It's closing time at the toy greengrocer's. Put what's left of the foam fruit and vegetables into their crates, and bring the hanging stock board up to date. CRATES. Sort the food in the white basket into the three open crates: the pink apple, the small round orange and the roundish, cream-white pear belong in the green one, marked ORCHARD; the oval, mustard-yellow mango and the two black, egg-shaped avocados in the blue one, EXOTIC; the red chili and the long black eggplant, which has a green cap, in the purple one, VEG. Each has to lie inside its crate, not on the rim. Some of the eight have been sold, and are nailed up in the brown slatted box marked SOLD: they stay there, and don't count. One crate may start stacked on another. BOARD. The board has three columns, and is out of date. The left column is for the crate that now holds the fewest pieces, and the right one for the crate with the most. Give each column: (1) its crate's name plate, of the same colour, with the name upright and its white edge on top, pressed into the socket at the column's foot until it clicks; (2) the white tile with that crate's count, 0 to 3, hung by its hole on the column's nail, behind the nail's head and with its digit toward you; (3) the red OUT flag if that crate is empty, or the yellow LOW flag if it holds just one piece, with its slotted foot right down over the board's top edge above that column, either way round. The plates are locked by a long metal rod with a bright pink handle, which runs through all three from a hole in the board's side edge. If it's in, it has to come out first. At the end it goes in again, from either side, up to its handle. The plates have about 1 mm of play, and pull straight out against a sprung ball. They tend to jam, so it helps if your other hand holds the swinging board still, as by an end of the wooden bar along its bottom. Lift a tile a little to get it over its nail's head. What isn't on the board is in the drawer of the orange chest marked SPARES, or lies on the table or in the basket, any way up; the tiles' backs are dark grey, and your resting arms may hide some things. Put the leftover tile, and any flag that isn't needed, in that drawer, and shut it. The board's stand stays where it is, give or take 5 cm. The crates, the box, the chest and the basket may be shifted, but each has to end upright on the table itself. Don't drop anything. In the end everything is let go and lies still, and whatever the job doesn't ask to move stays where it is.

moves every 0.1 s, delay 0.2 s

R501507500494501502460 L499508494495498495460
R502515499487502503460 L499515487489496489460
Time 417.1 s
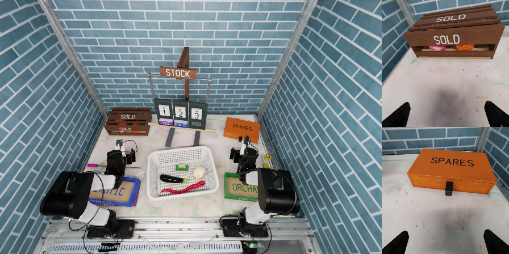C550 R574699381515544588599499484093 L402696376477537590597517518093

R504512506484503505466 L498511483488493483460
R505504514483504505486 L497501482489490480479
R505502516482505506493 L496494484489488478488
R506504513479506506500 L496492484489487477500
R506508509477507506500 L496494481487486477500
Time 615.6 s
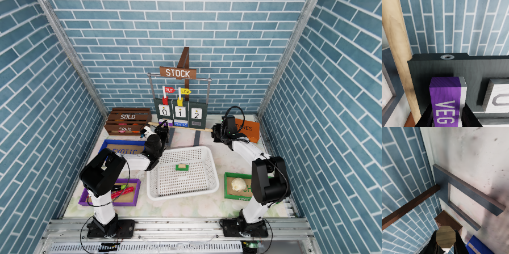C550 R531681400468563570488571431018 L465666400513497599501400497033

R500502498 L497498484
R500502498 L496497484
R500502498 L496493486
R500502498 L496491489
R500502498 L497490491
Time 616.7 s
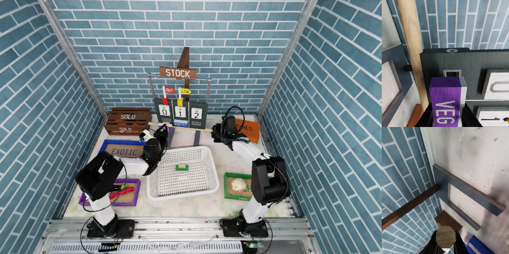C550 R531681400468563570488571431018 L465668395513499599502400499033

R500502499 L499499498
R500501499
R500502499
R500501499
R500502499
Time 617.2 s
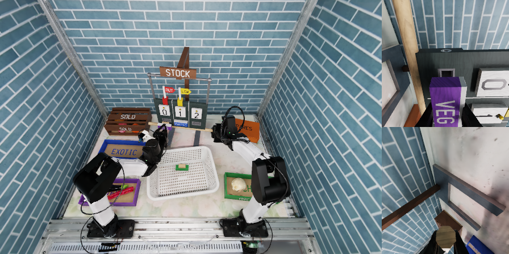C550 R531681400468563570488571431018 L464666394512498599501400498033

L498501486
R500502499 L496501471
L511501469498500501490
L527498476498498500490
L531500488498497501490
L533504495497497501490
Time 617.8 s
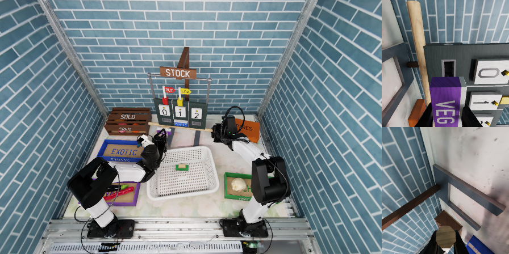C550 R531681400468563570488571431018 L466666385513499599502400498033

L535507502496496502490
L538511503495497503490
L543512502495498503490
L544513501495498504490
L543513502495498504490
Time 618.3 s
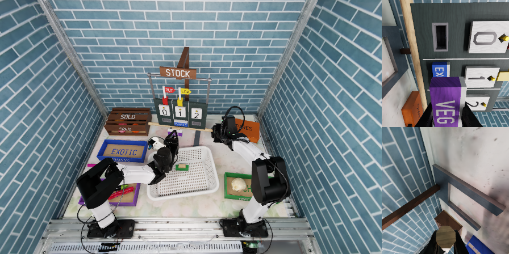C550 R531681400468563570488571431018 L481663381513498599500400498033

L543512504496498503490
L542511506497498502490
L539511508497499502490
L532512507497499502490
L519512513497499503490
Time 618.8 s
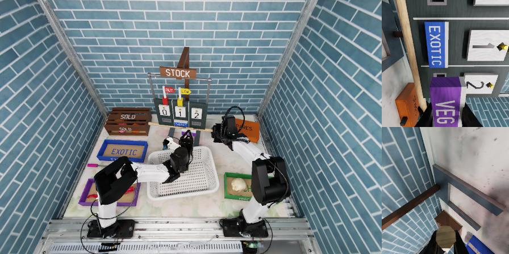C550 R531681400468563570488571431018 L499662381514498599499400498033

L509513518497498503490
L505514517497498504490
L504515518497499504490
L502514520497499504490
L502513520497499504490
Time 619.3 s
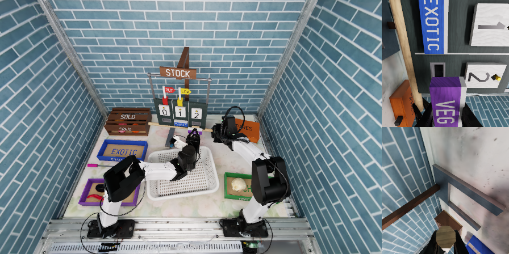C550 R531681400468563570488571431018 L505662383514497599498400497033

L503513518497500504490
L506514516497501504490
L507515516496501504490
L507514517496502504490
L506514515497502504490
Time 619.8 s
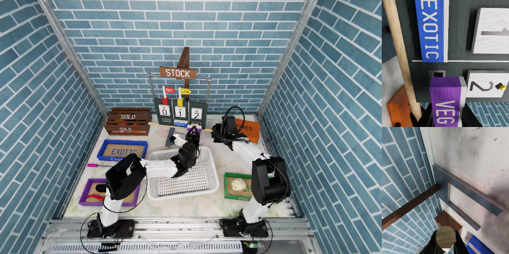C550 R531681400468563570488571431018 L505662387511497599498400497033

L505514512497502504490
L505515510497501504490
L506514509497501503490
L505513508497501503490
L505513508497501503490
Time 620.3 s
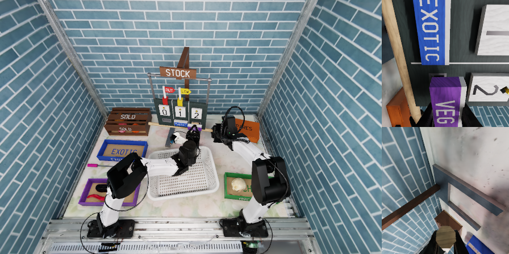C550 R531681400468563570488571431018 L505662389511497599499400498033

L503512507497501503490
L502509505498501502490
L501504502
hold
L501498500
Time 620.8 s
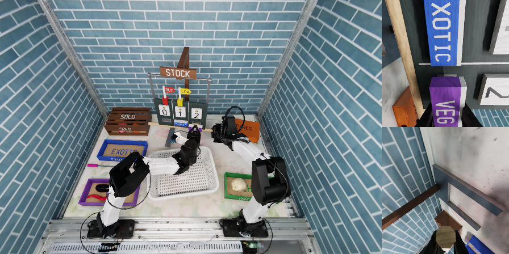C550 R531681400468563570488571431018 L506666391512501599502400500033

L500498500
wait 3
R500501496
R499501492
R499501489
R499501489
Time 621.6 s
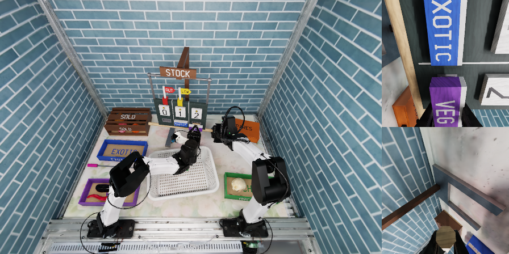C550 R531681400468563570488571431018 L506666392513501599502400500033

R499501493
R500501497
L500500503
L501500506
R502501504 L501499509
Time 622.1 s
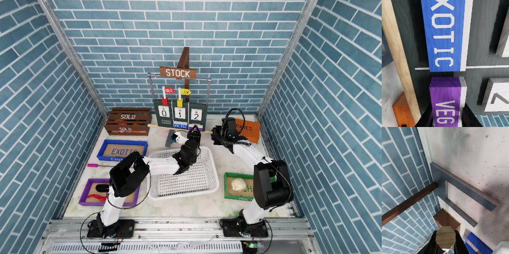C550 R531680396467563570488571430018 L506666392513501599502400500033

R503501507 L502499511
R504501508 L501499509
R504501510 L501499510501500500490
R504500513 L502499509
R504500514 L502499509
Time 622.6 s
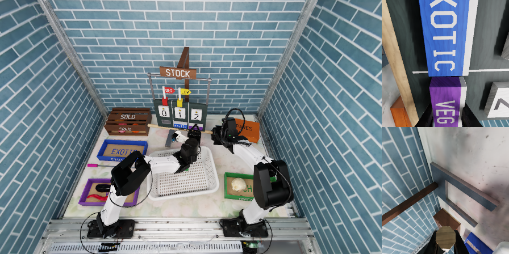C550 R531680396467563570488571431018 L507666394512500599501400500033

R504500511 L502499509
R503500508 L502499510
R503500507 L502499508501501501490
R503501505 L502499507
R503501504 L501499506
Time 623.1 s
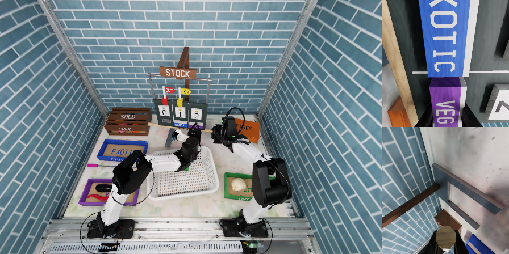C550 R531681399468563571488572431018 L507666396512500599501400500033

R502500503 L501499505
R502500502 L501499504
L501499504
L501499503
L501499502
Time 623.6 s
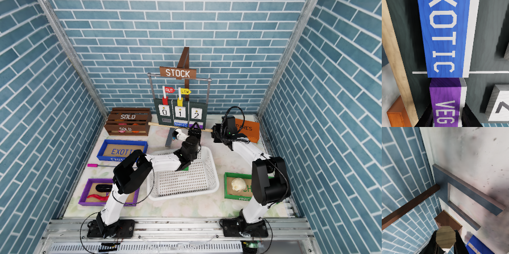C550 R531681400468563570488571431018 L507666397512499599501400499033

hold
hold
hold
hold
hold
hold
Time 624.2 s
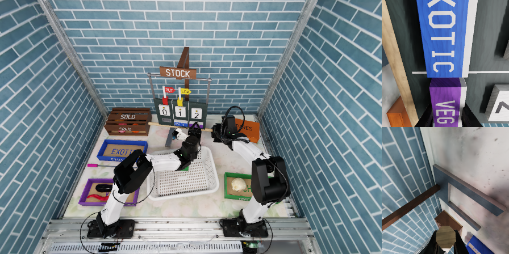C550 R531681400468563570488571431018 L507666397512499599501400499033

hold
L501500501500500500521
L501499501500500500521
L501499501500500500519
L499502497
L500503496
L499503496
L499503485
L498503474
L495503467
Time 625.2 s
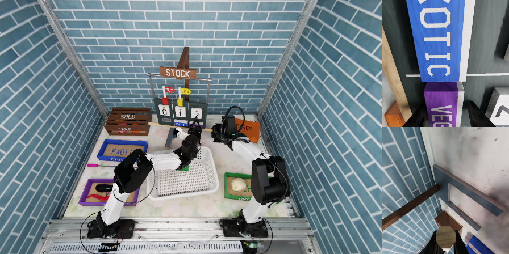C550 R531681400468563571488571431018 L507665399513498599501400498052

L494493461
L480489467501500498500
L465486475501500497500
L456482481502500495500
L452480489503498494500
